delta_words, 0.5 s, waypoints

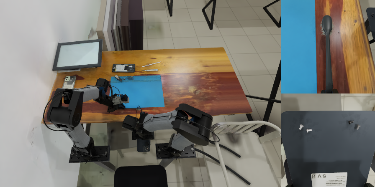R 7 897 262, 1 99 11, 100 -1 3, 73. L -113 850 418, 70 72 -3, -3 -1 -100, 8. Camera 890, -1 85 52, 100 1 0

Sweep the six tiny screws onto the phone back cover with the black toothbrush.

R left 3 up 3 away 7 tipaway 2 close 6 L right 0 tipaway 0 close 7
